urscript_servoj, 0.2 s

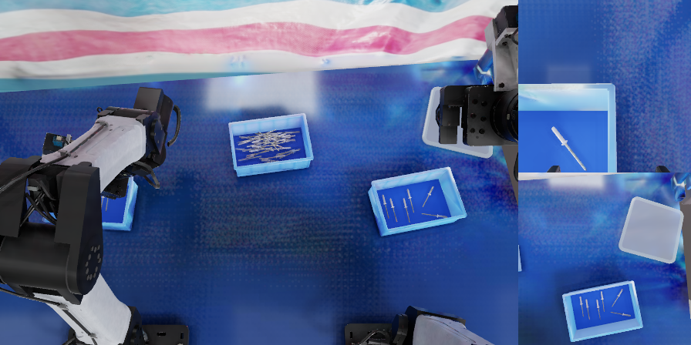R joints -12 76 97 -83 -5 -11, 277 -272 312, 47 -1 -88, 1 -100 1, 95. L joints -7 104 57 -48 -49 -96, 293 321 60, 4 76 -65, 100 -7 -2, 54. Camera 1 1 851, 35 1 -94, 0 -100 -1
servoj([-0.2044, 1.3317, 1.6894, -1.4443, -0.0851, -0.1948]) # right
rq_move(0) # right
servoj([-0.1292, 1.8190, 0.9948, -0.8394, -0.8576, -1.6755]) # left
rq_move(111) # left

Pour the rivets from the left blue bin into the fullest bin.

servoj([-0.0952, 1.8512, 0.9397, -0.6841, -0.8605, -1.5949]) # left
rq_move(114) # left
